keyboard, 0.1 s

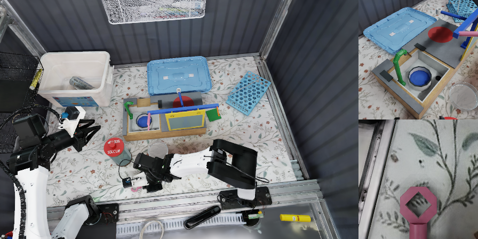R -168 907 168, -52 84 -15, -29 0 96, 14. L -309 656 323, 63 43 65, 72 0 -70, 30. Camera 923, -2 89 46, 100 2 0

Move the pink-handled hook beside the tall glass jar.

R> a4 r9 e4 l1 x14
